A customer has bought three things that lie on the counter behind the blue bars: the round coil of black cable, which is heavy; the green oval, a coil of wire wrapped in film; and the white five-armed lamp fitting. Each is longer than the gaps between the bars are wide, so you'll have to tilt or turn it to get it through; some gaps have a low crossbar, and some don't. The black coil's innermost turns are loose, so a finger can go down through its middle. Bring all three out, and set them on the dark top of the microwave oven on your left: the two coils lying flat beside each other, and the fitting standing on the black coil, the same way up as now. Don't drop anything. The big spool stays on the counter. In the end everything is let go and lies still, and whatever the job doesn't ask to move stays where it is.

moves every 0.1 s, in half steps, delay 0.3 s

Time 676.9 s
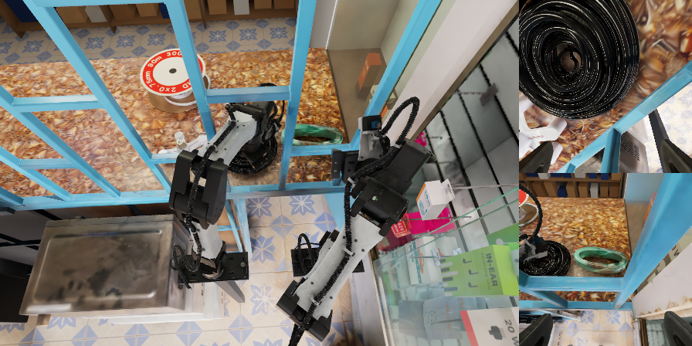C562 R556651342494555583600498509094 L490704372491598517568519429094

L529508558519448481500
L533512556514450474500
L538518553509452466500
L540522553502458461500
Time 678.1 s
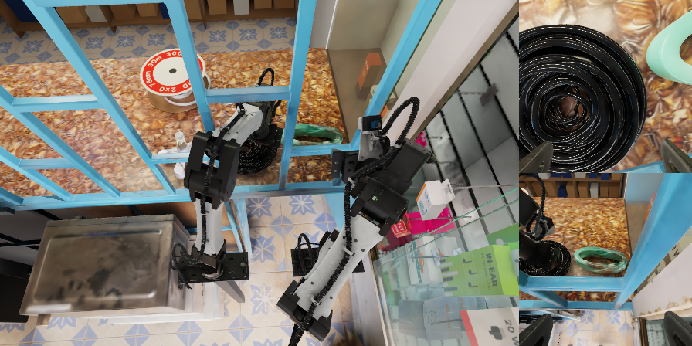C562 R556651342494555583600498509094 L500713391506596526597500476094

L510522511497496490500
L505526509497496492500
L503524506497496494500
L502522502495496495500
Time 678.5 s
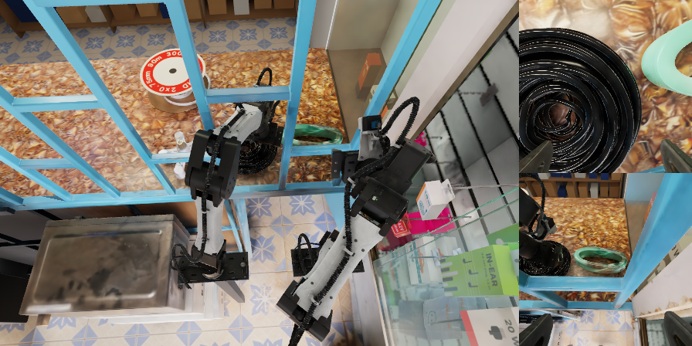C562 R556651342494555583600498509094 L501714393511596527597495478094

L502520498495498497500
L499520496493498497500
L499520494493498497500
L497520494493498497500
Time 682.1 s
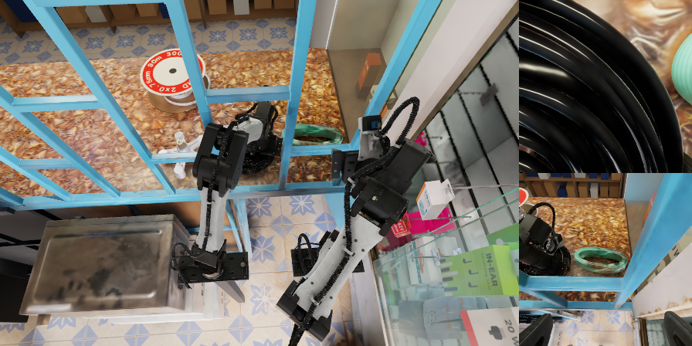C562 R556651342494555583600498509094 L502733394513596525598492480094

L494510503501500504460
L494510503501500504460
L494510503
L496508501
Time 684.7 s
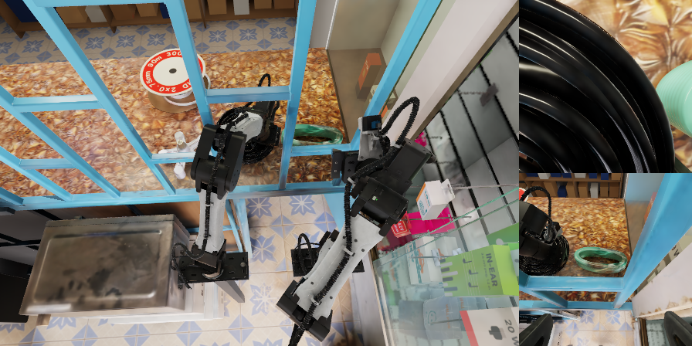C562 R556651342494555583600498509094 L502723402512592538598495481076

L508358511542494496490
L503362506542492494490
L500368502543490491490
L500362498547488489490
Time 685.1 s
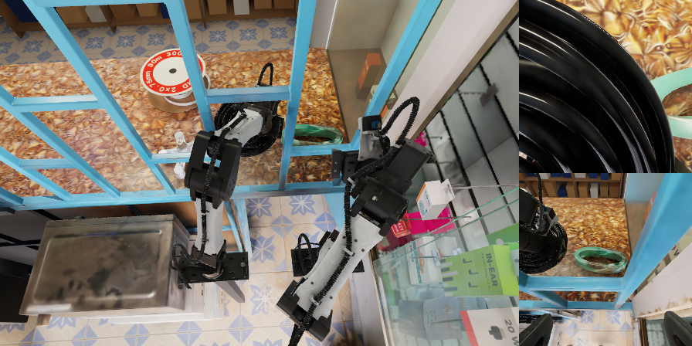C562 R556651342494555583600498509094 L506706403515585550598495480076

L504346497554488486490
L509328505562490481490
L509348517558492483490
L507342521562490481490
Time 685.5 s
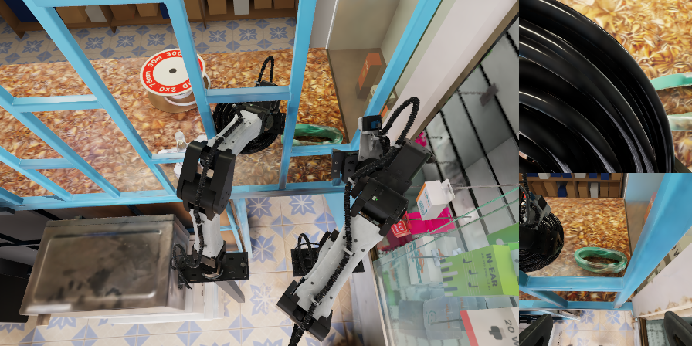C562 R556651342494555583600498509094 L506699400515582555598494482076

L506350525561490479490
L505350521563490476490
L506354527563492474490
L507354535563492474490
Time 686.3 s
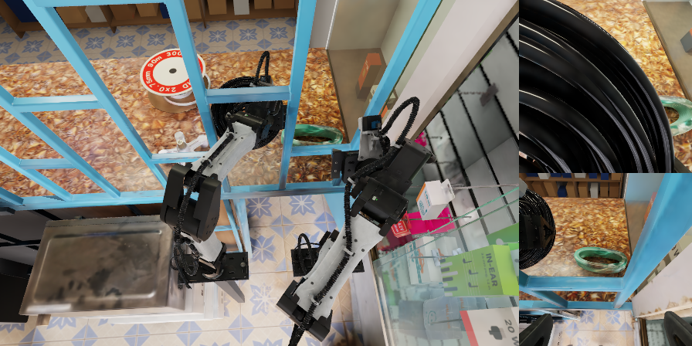C562 R556651342494555583600498509094 L507682398519567572598486486076

L507406574559498473490
L513418573555500474490
L523426559551502474490
L529430544549504476490
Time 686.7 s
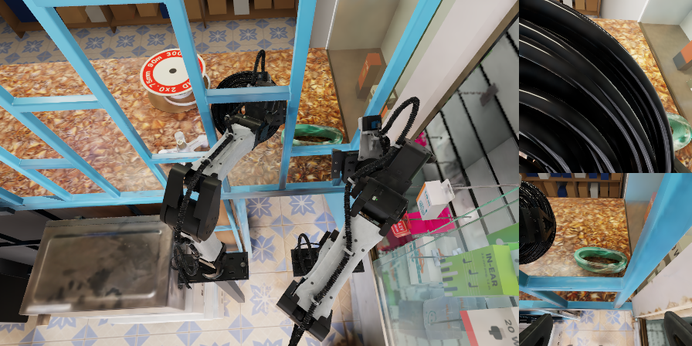C562 R556651342494555583600498509094 L507679402521558578597481488076

L532420523551504474490
L532404511552504472490
L528386498556506471490
L525366488558508469490
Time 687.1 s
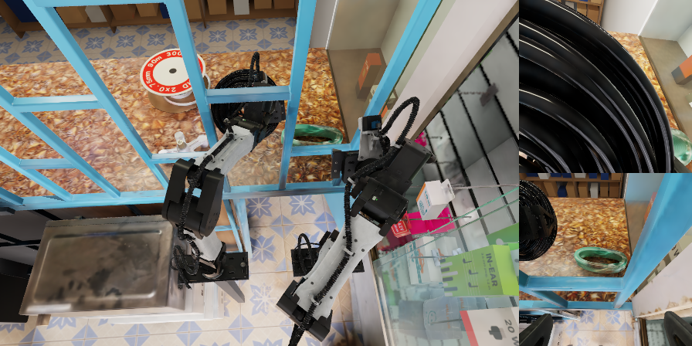C562 R556651342494555583600498509094 L506681406521553582597476491076

L520352497561508473490
L517334507563508474490
L519326519563506476490
L521330521563508478490
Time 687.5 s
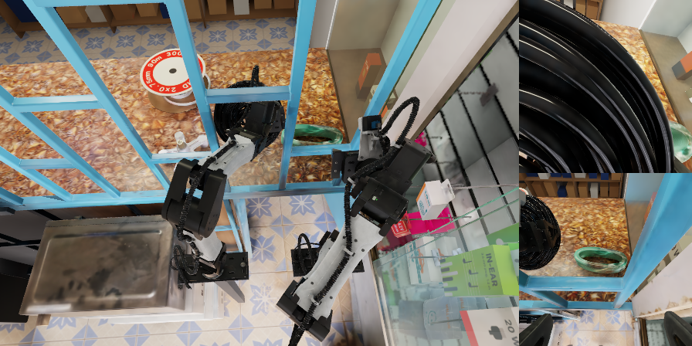C562 R556651342494555583600498509094 L507688402523554581596472492076

L519338519560508479490
L519346517558508481490
L519356517554506482490
L519370515550506482490
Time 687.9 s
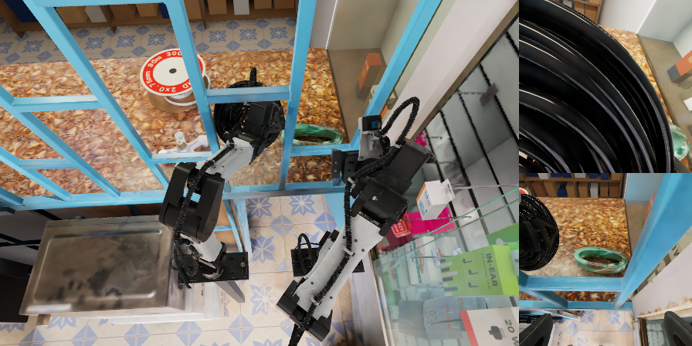C562 R556651342494555583600498509094 L507685401524551583595469491076

L511390508546508483490
L506416501540510484490
L502434498532510487490
L502442500530510487490
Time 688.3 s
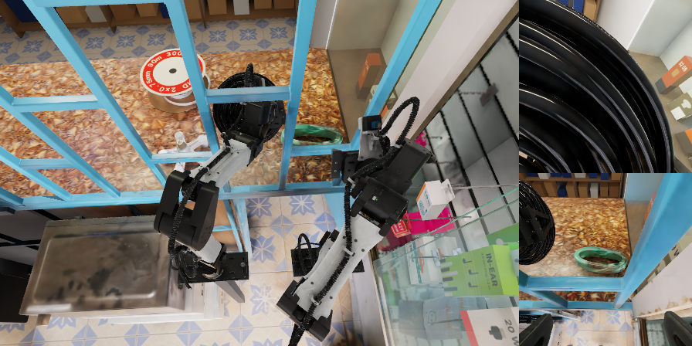C562 R556651342494555583600498509094 L507675401527541587593467487076

L503438508530510487490
L500432510532510487490
L498424510534510487490
L497420509536510486490
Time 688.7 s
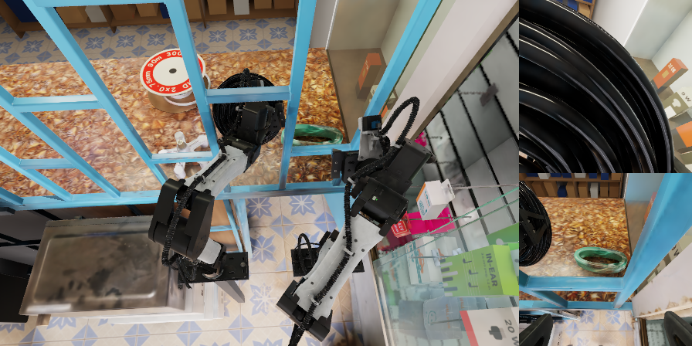C562 R556651342494555583600498509094 L507675397531538587592465483076

L502420512536508486490
L507422517536508486490
L511422521534508487490
L511426521535508489490
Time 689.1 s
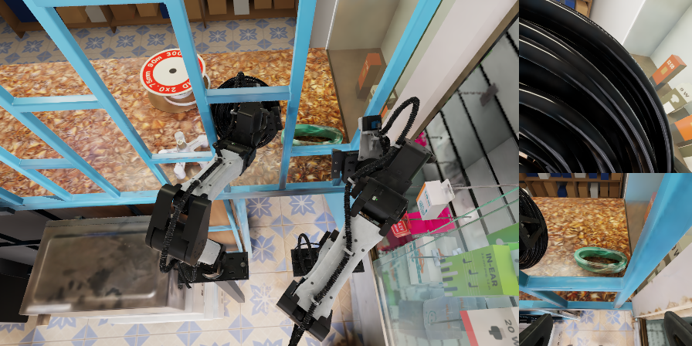C562 R556651342494555583600498509094 L505675395532538587591464482076

L511426521535506489490
L509426521535506489490
L509426521533504489490
L509430521531502489490
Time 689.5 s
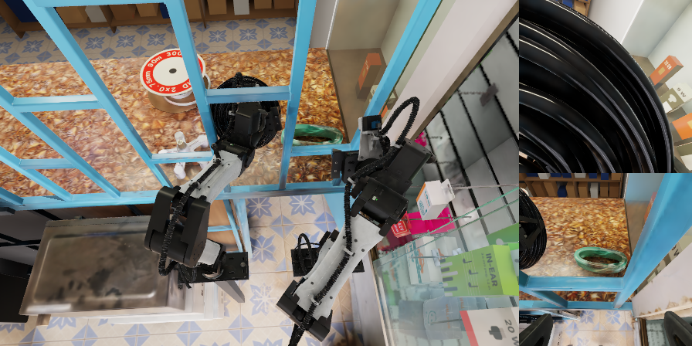C562 R556651342494555583600498509094 L505674395534537587591463480076

L509434519529502490490
L509434519529502490490
L509434519529500490490
L507434519529500490490
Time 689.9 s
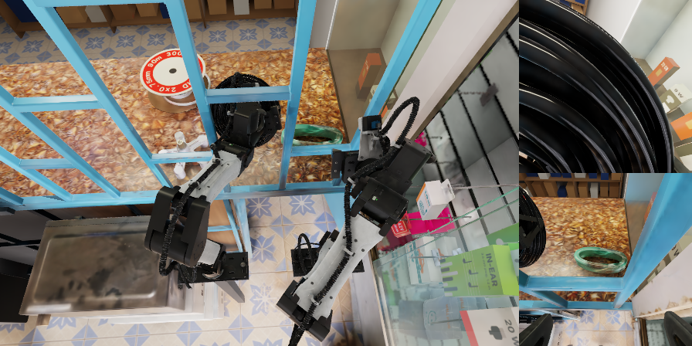C562 R556651342494555583600498509094 L505673395535535587590463478076

L507434519529500490490
L504430512533500489490
L499424506539498490490
L494414489549500491490
L488404474557500491490
L485384452567504490490
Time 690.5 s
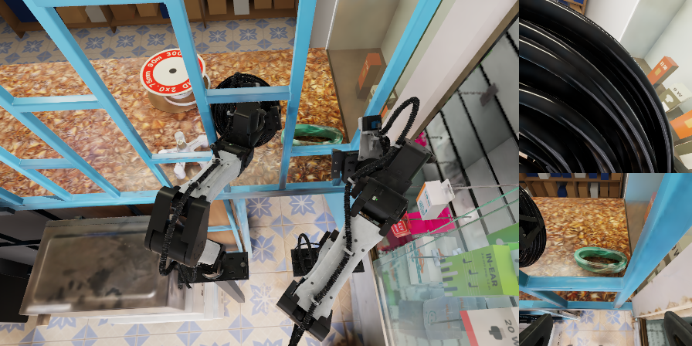C562 R556651342494555583600498509094 L505673395536534587590464477076

L485364442577506490490
L491346430583510485490
L499356454573510485490
L504352445572514483490
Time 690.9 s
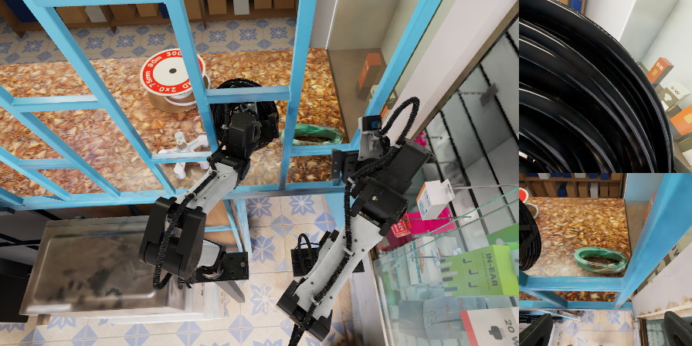C562 R556651342494555583600498509094 L502672388537525590590469471076

L509360436570520481490
L509368416568526480490
L510378422560524479490
L512380419557528477490
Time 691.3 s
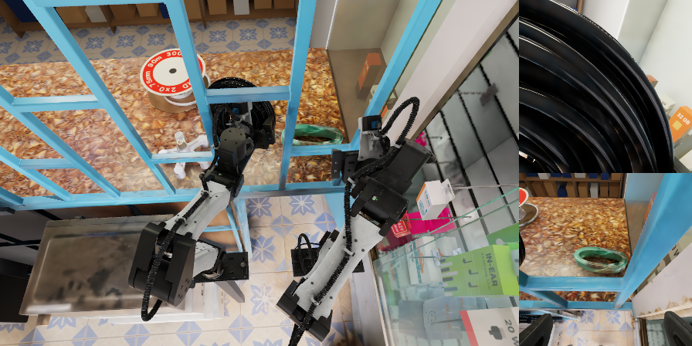C562 R556651342494555583600498509094 L500663381540507592589472464076

L513380411557532473490
L514392419551530476490
L515394413546536473490
L518398404544540469490
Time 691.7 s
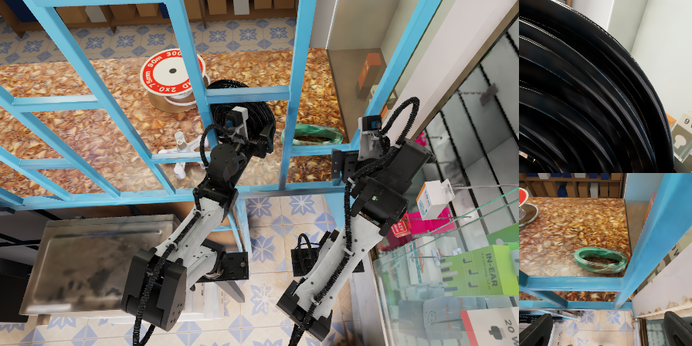C562 R556651342494555583600498509094 L500655371547492588584474453076

L516410419538536472490
L519414412532540471490
L522416408528546469490
L524422407515550467490
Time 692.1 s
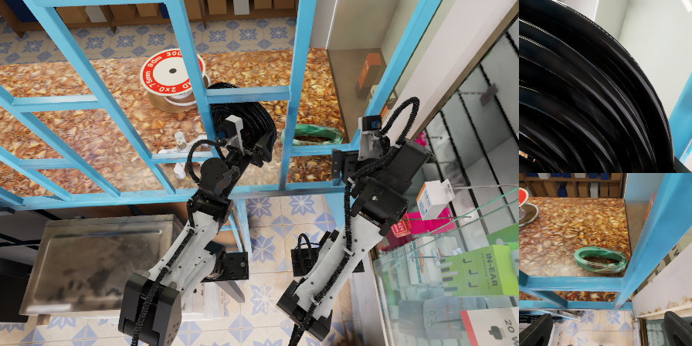C562 R556651342494555583600498509094 L501649362555480581576473441076

L527428413505552469490
L528440433492550471490
L529454451476546475490
L529460467464542477490
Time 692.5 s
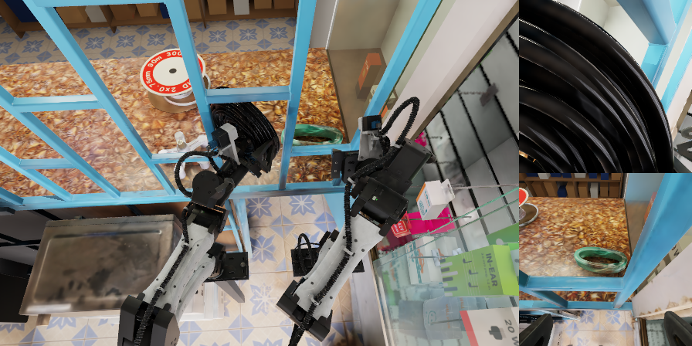C562 R556651342494555583600498509094 L503642351564470570562467429076

L526456472458538478490
L522448468460532478490
L517442465462528479490
L515442463462526479490
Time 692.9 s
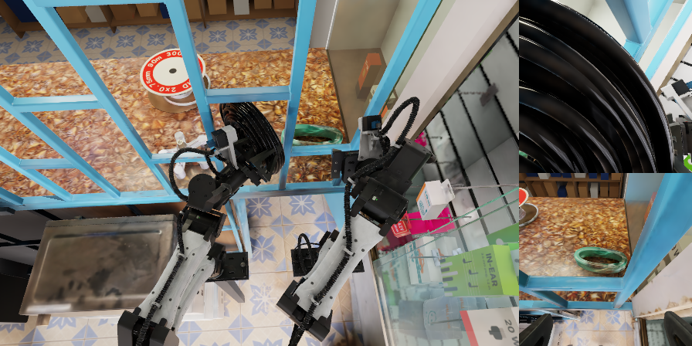C562 R556651342494555583600498509094 L507642345574476562545450427076

L515444465461524482490
L515454467459522482490
L516462469455522483490
L516470471451520483490
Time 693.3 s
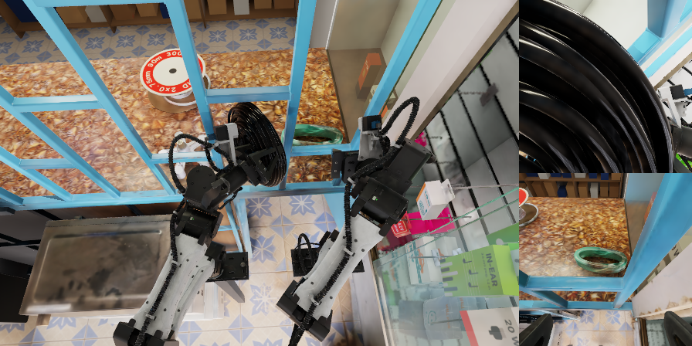C562 R556651342494555583600498509094 L508643342578489561537430439076

L516476473449518485490
L514478476447516486490
L515482478447516486490
L515488481443516484490
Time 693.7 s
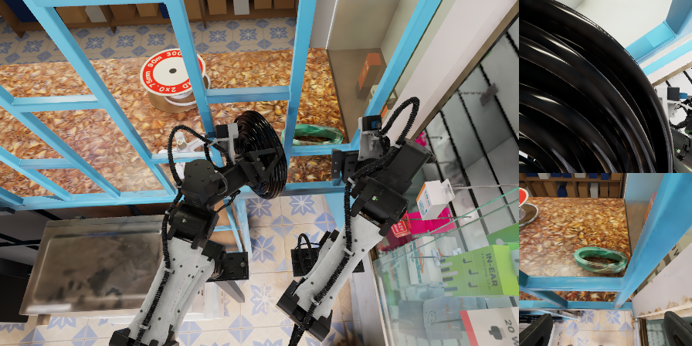C562 R556651342494555583600498509094 L508644338581503558532414460076

L518496483439514485490
L514502488435512486490
L512508488431510486490
L510508488429508484490
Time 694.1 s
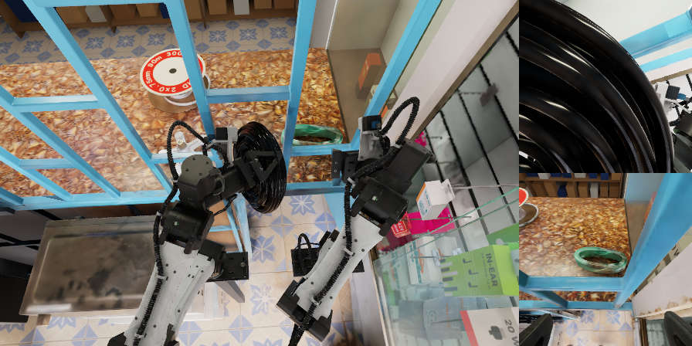C562 R556651342494555583600498509094 L508644334583513554530408476076

L508512489427506483490
L508512487424506481490
L508516485422504481490
L506518485420502480490
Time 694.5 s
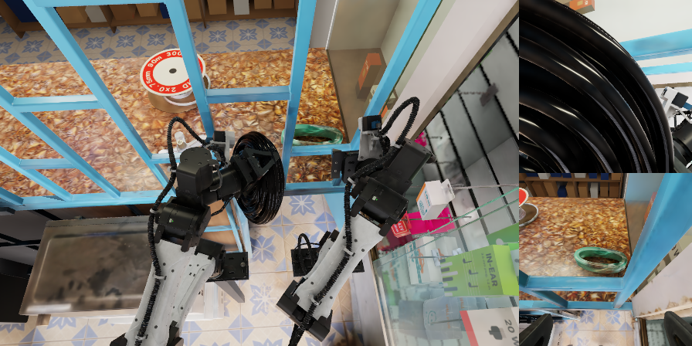C562 R556651342494555583600498509094 L506646332582526551530405501076

L506518483417500476490
L502520484413498473490
L502522484411496471490
L498522484408492467490
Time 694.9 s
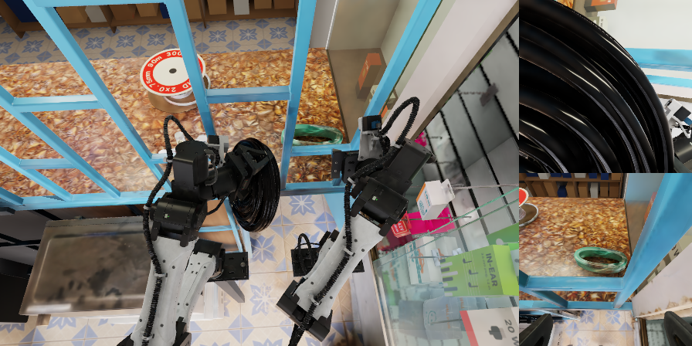C562 R556651342494555583600498509094 L503648331579535551529406520076

L497520480407490463490
L493520479407484460490
L490518477406482456490
L487514478410478451490
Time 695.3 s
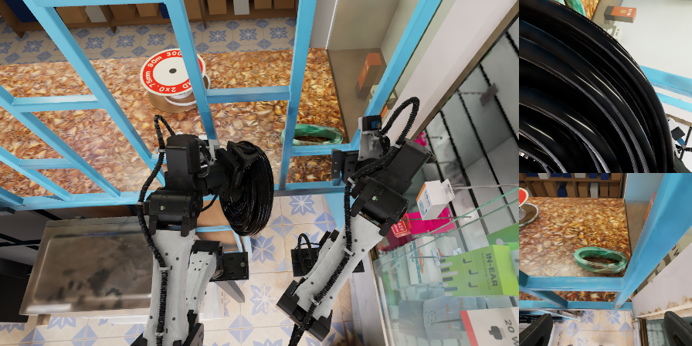C562 R556651342494555583600498509094 L496649333573544553523413543076

L485510478413474446490
L481506481421468443490
L480506485426466438490
L474506490436464435490
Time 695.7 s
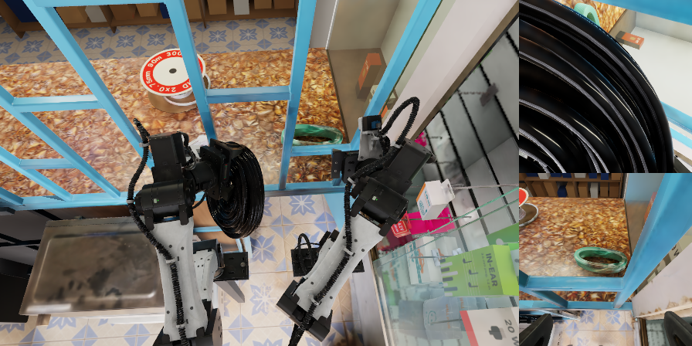C562 R556651342494555583600498509094 L488648334563551558513419557076

L471508496445462433490
L495510495451476431490
L498510498461480427490
L490512503469478426490
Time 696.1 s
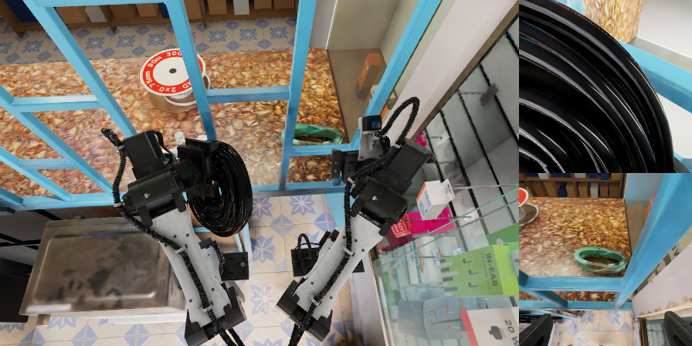C562 R556651342494555583600498509094 L474647336546556568498423564076

L481512507472474423490
L473516508480476424490
L475518510488480423490
L471520508496478422490
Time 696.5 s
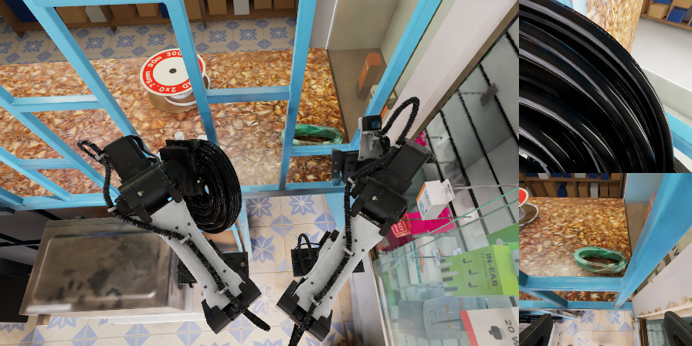C562 R556651342494555583600498509094 L463648337533558575489424564076

L473532506500480421490
L474538504506482420490
L473542506514482419490
L494528513516488419490
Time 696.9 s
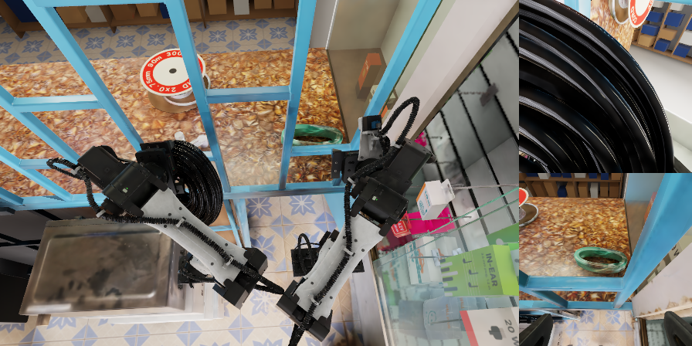C562 R556651342494555583600498509094 L449649337517558580483422560076

L494530515520490420490
L492532515524492421490
L480542513528488421490
L494536513526490419490
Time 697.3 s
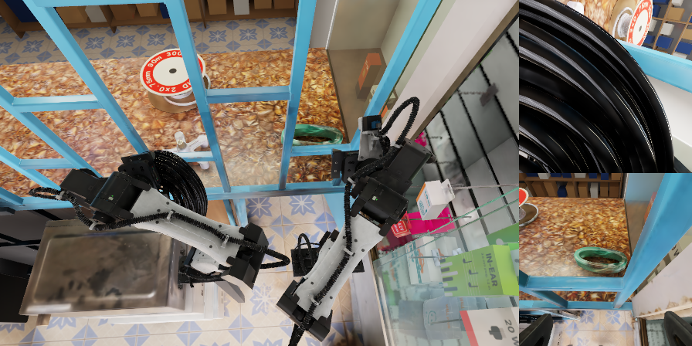C562 R556651342494555583600498509094 L437655335506557582480421557076

L496536517529492425490
L498538516533494426490
L490550516535492426490
L500544516533492424490
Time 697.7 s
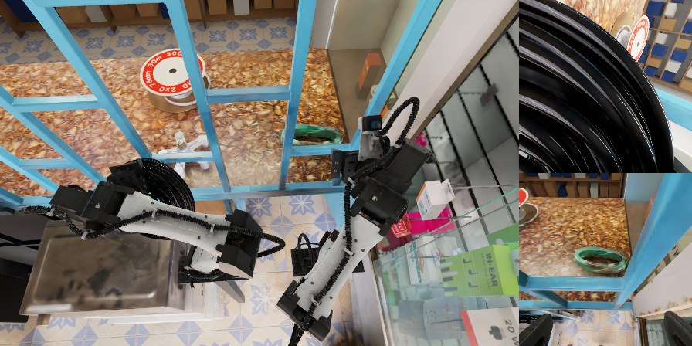C562 R556651342494555583600498509094 L427662333500556583480419555076

L502546516532494430490
L506548515531494435490
L502562512529494435490
L512554514528494433490
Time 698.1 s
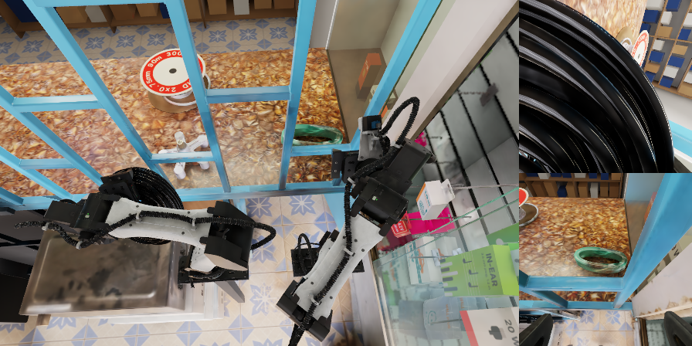C562 R556651342494555583600498509094 L418670331495555584481417553076

L514560510523494438490
L515564508518494443490
L510580502512494446490
L521572505514494443490
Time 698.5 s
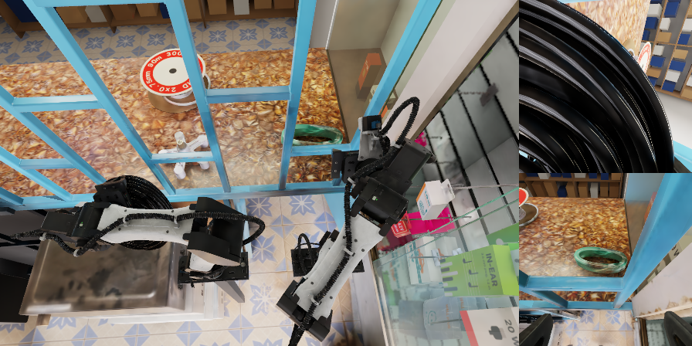C562 R556651342494555583600498509094 L410677330491555583485417553076

L521578503508494446490
L520582501505494453490
L520586501503494453490
L515598494498492458490
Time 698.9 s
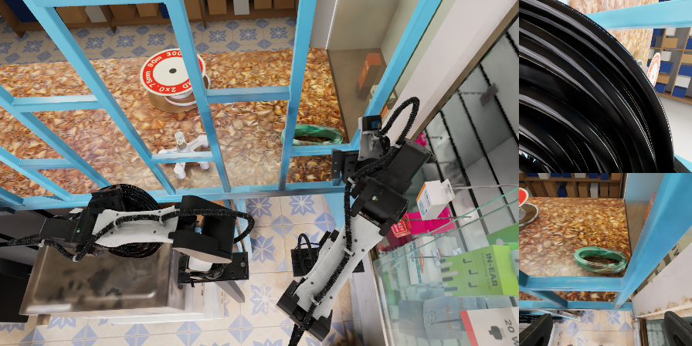C562 R556651342494555583600498509094 L403685327485559579490419558076

L513604490494492462490
L521594493496492462490
L517596489493492465490
L514600486487492470490
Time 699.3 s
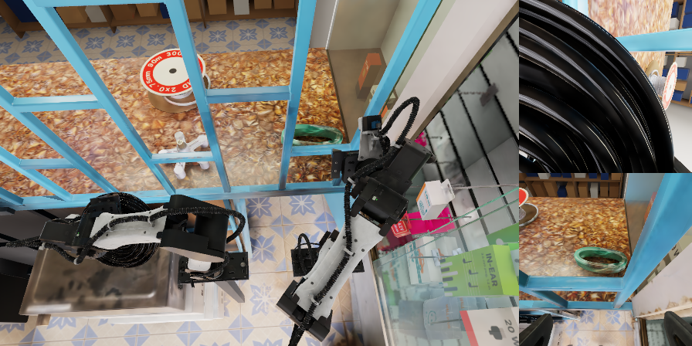C562 R556651342494555583600498509094 L397694323479566572495425566076

L521592491491492467490
L521594489489492469490
L525592490490492471490
L525592490490492471490
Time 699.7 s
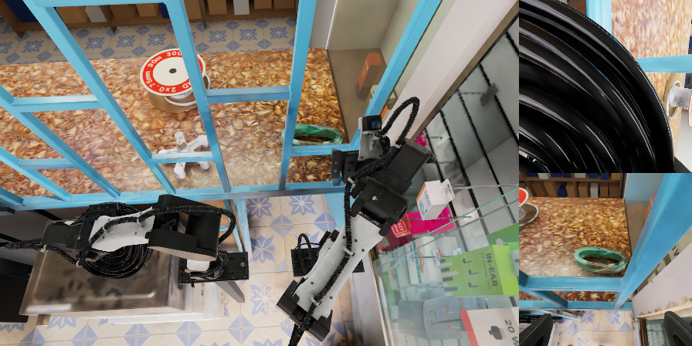C562 R556651342494555583600498509094 L390701319471572563499434575076

L532584495495494468490
L534580497497494468490
L534576499497494468490
L536576499497494468490
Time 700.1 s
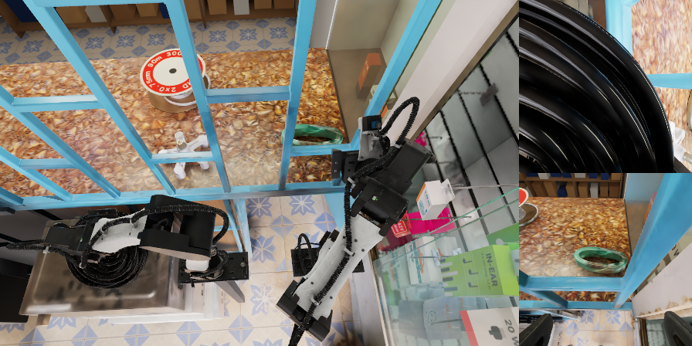C562 R556651342494555583600498509094 L385708314464577553501443582076

L538576500497494468490
L541576502499494468490
L543576502499494468490
L541576502499494468490
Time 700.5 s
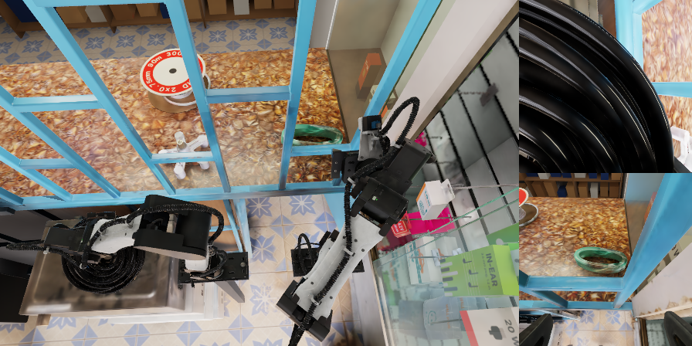C562 R556651342494555583600498509094 L383709313461578549502447585075

L541574502497494468490
L541570506499496468490
L546566507503496467490
L548566509505496467490
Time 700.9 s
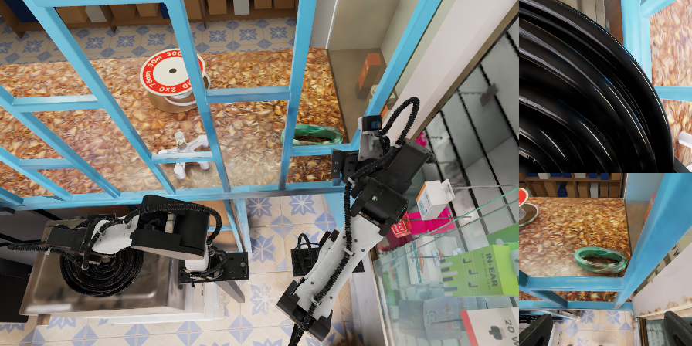C562 R556651342494555583600498509094 L381712311459579546502451587075

L550564509505496465490
L550564509505496465490
L550564509505494465490
L548558509505494467490
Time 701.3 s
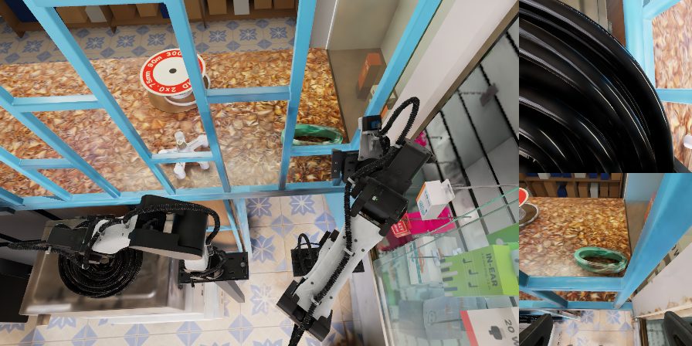C562 R556651342494555583600498509094 L381712311458579544503452588075

L541542506506494471490
L527520504505494481490
L514506502504496489490
L510500502503498493490
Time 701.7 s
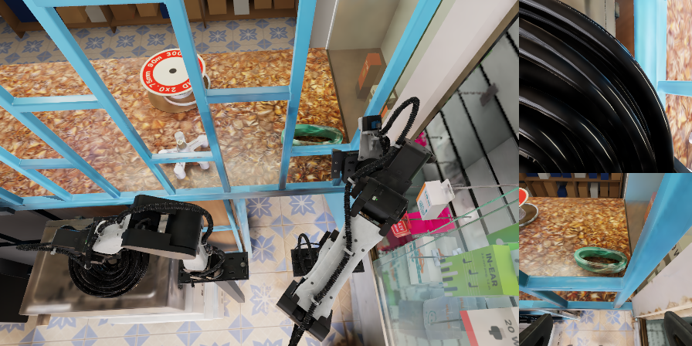C562 R556651342494555583600498509094 L384719312465583544498452588075

L511510504499500494490
L511518504495500493490
L511536506485500494490
L509554503477498493490
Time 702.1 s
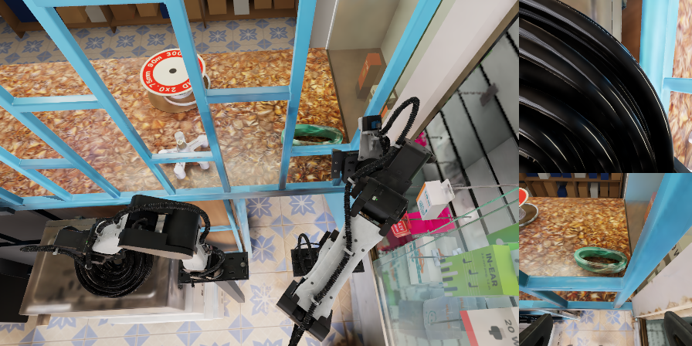C562 R556651342494555583600498509094 L386720312468584544494451587075

L506568497469496495490
L500574488463494497490
L495570481460492500490
L492564475458490502490
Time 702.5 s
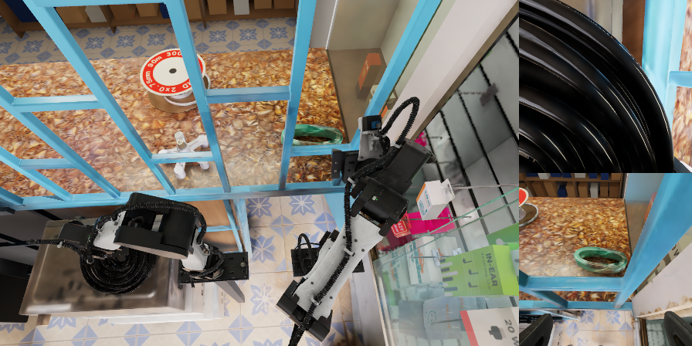C562 R556651342494555583600498509094 L388724315472586542495455589075

L491558469456490505490
L495556464456490505490
L500552460454490503490
L503552455454490501490
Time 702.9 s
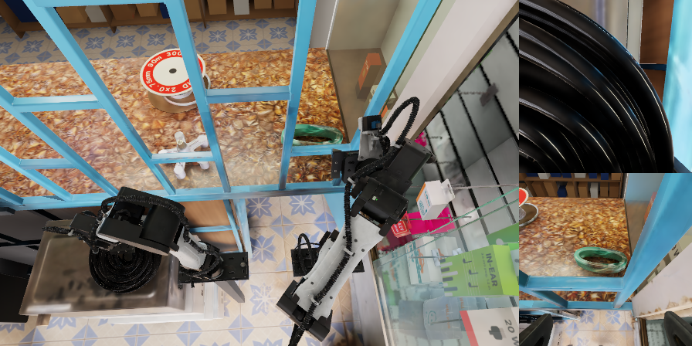C562 R556651342494555583600498509094 L389734317475592531495467594075

L513550452453490497490
L517550449455490495490
L514536447461490496490
L516532447463490496490
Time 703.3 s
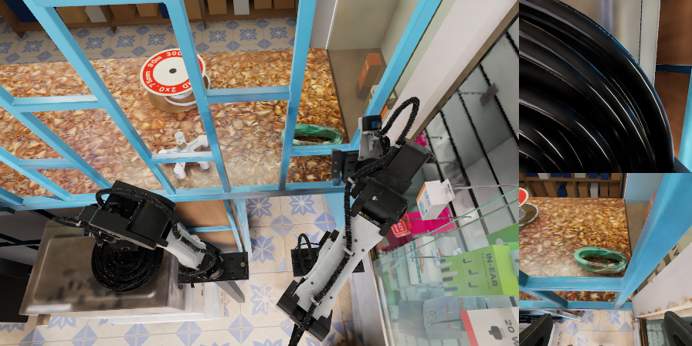C562 R556651342494555583600498509094 L389741318475595521496477597075

L520532446467490493490
L524536446464490491490
L528538445466490489490
L530536445468490487490
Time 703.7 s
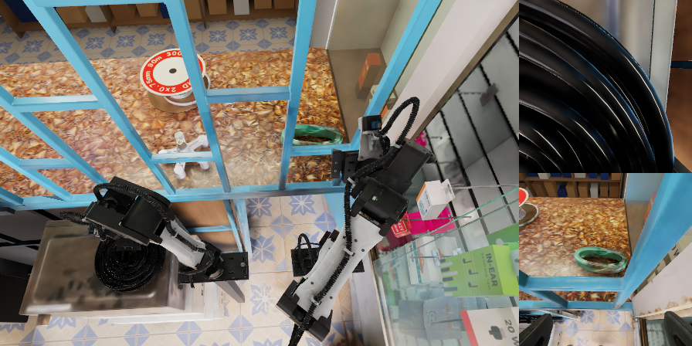C562 R556651342494555583600498509094 L390744318476596515496484599075

L532536445470490486490
L538540444469490484490
L542544443469490482490
L542542443469490482490
